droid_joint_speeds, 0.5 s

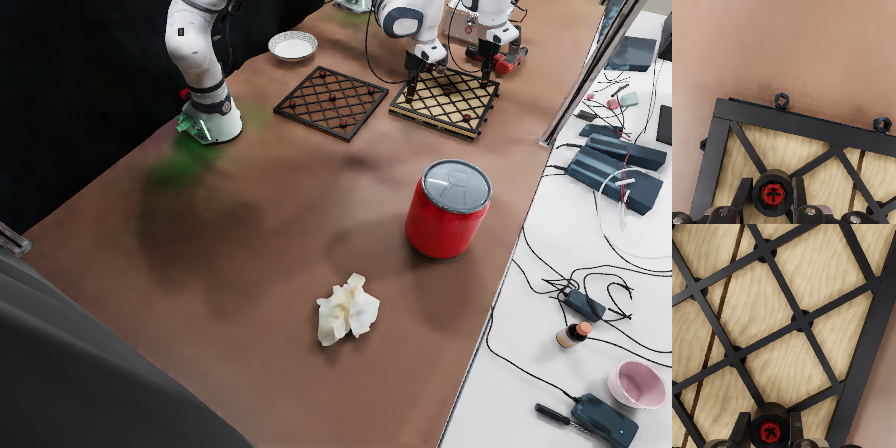R joints 43 36 -2 -99 2 135 19, 501 -88 59, 0 -1 -100, 35 -93 1, 27. L joints -29 56 -6 -66 18 128 -58, 699 135 60, 19 6 -98, 27 -96 -1, 27. Camera 852 -1149 859, -30 48 -83, 85 52 0

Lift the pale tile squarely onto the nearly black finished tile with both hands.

[0.00, 0.01, 0.00, 0.00, 0.00, 0.01, -0.01, 0.95, 0.00, 0.01, 0.01, 0.00, -0.01, 0.01, 0.00, 0.95]
